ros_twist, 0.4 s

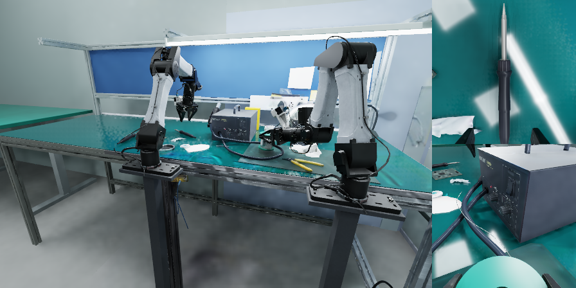R 314 -57 79, 44 88 -20, 89 -45 0, 66. L 443 390 94, 12 25 -96, 86 -51 -2, 49. Camera -566 -118 314, 90 30 -31, 31 -95 0

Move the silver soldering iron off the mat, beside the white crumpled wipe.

right_twist: {linear: {x: 0.001, y: 0.000, z: -0.009}, angular: {x: 0.01, y: 0.00, z: -0.02}}
right_gripper: {position: 0.025}
left_twist: {linear: {x: 0.000, y: 0.000, z: 0.000}, angular: {x: 0.00, y: 0.00, z: 0.00}}
left_gripper: {position: 0.050}
